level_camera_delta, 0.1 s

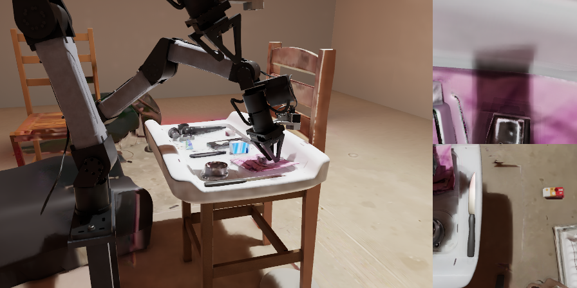R 20 21 681, 46 88 14, 29 0 -96, 92. L 155 306 921, 32 95 5, 42 -10 -90, 25. Camera 345, 0 28 96, 100 1 0

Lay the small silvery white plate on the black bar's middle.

R500500500 L501495497499501499496
